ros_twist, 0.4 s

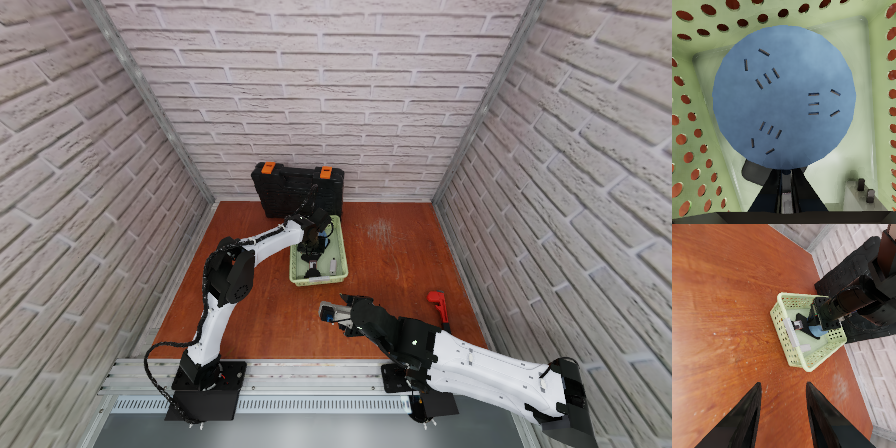R 163 -81 168, 60 54 -58, 78 -25 57, 43. L 423 26 41, 28 -2 -96, -7 -100 0, 9. Camera -48 -61 800, 63 0 -78, 0 -100 1

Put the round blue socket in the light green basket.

right_twist: {linear: {x: 0.000, y: 0.000, z: 0.000}, angular: {x: 0.00, y: 0.00, z: 0.00}}
right_gripper: {position: 0.043}
left_twist: {linear: {x: 0.000, y: 0.001, z: 0.001}, angular: {x: -0.01, y: -0.01, z: 0.02}}
left_gripper: {position: 0.023}
